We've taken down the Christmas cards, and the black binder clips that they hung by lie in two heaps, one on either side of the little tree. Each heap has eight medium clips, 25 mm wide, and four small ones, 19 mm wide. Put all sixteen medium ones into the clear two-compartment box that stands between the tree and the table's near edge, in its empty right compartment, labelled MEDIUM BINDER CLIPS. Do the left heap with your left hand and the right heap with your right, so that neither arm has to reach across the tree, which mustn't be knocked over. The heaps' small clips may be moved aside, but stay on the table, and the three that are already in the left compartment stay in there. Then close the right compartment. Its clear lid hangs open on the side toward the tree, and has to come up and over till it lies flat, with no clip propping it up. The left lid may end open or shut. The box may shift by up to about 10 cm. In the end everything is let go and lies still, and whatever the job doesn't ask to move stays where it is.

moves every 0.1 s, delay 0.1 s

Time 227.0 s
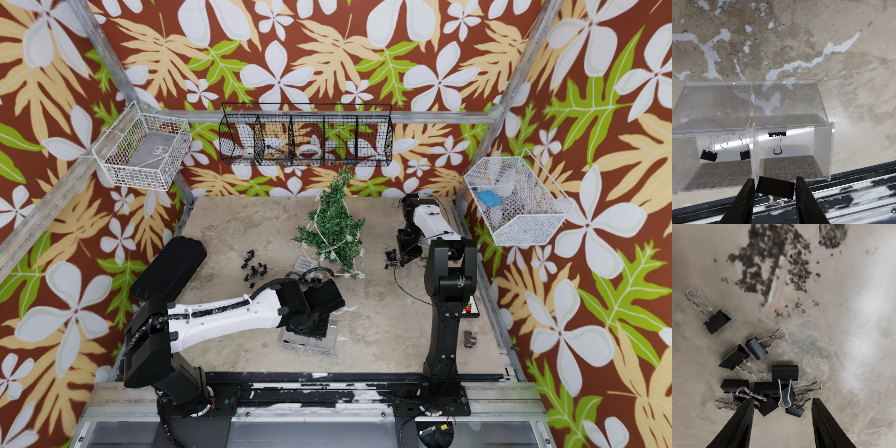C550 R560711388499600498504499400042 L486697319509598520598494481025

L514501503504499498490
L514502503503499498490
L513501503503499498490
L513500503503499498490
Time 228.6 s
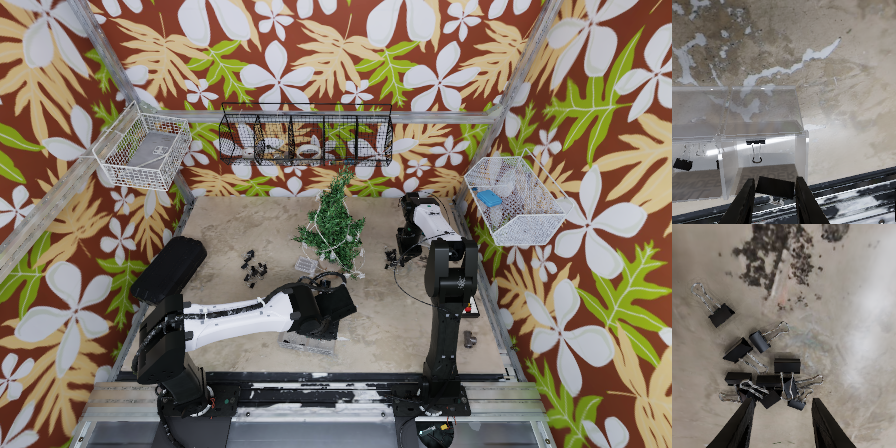C550 R559710388498600499504499400042 L492699319511597523598493482025

hold
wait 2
R498501502499492500500 L501509500
R496502505499483499500 L504517501
R494502507499476499483 L504525501
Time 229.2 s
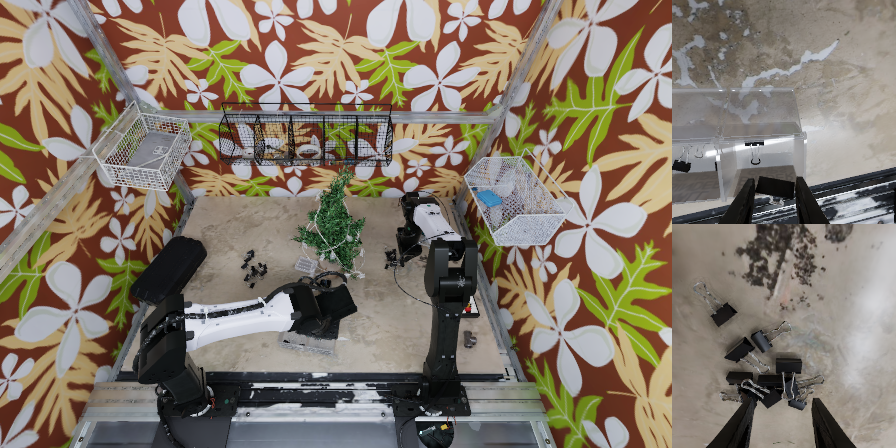C550 R559710389498600500507500400042 L493699319511597524598493482025

R493503505499473499483 L502530500
R494503504498471499491 L500531500
R495502504498470499500 L502530500
R495502505498470499500 L502528500
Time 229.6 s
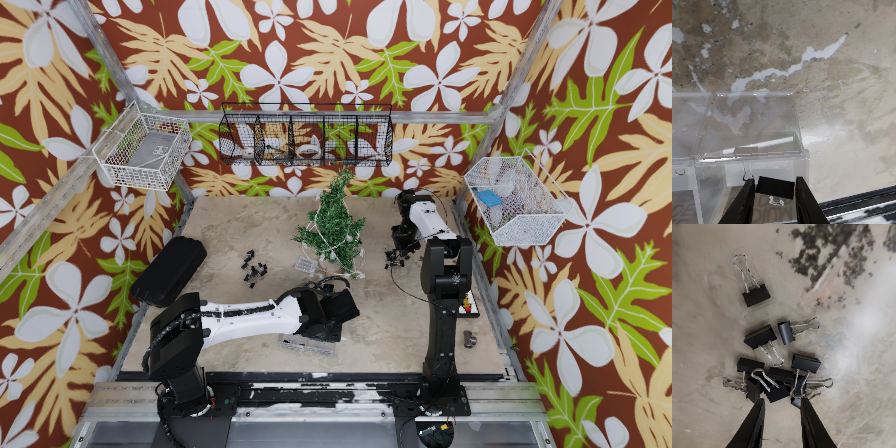C550 R556710392498600500531500405025 L494707320510597523598494482025

R495503504498470499500 L501527500
R494503504498470499500 L499518499
R494503504498469499500 L498511499
R494503505499469499500 L498506499
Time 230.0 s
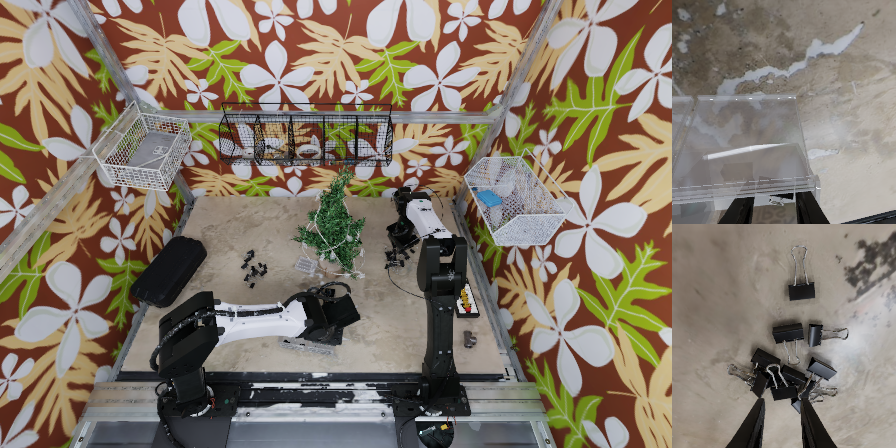C550 R554711395498600499557500417025 L495713320511597523598493482025

R495503505499469499500 L497505499
R495502505499469499500 L496505498
R495503506499469499500 L495505498
R494503505498469499500 L496504498
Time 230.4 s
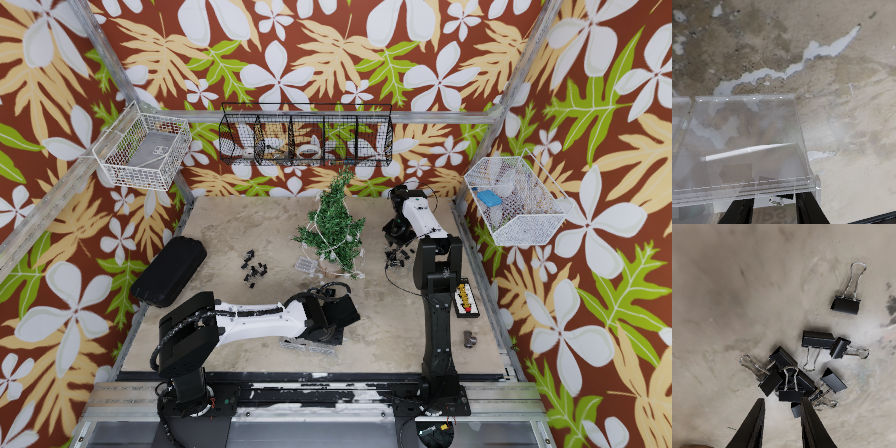C550 R552711397499600500578501437025 L496714320511596524598493482025

R494503505498470499500 L497503499
R495503505498470499500 L498501499
R495503504498470499500
R495504504499469499500
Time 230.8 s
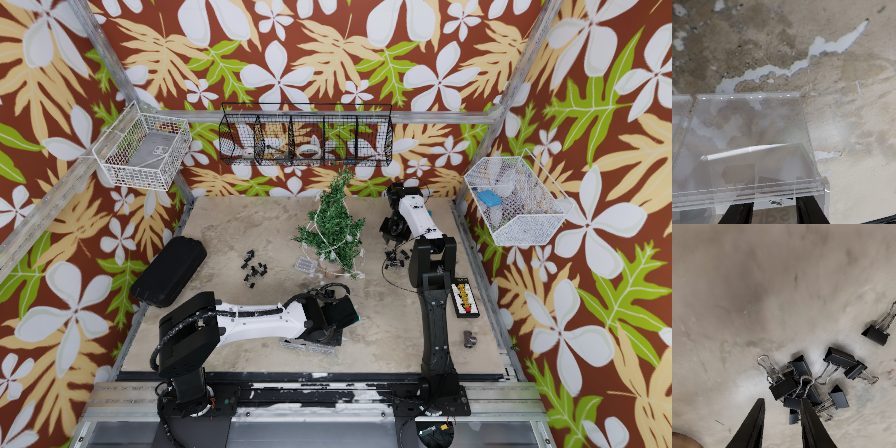C550 R549711400499600500592501462025 L495715320511597523598493482025

R495504504500469499500
R494506504500469499500
R494506506501469499500
R495509505501469499500
